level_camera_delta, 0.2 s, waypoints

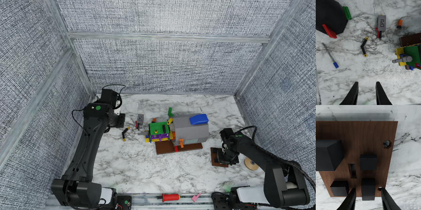R 402 873 293, 11 99 -4, 98 -12 -14, 39. L -180 645 406, 4 91 40, 100 0 -9, 27. Camera 900, 2 78 63, 100 -3 0

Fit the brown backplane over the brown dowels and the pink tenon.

R500501506503500500461 L500500500500500500501
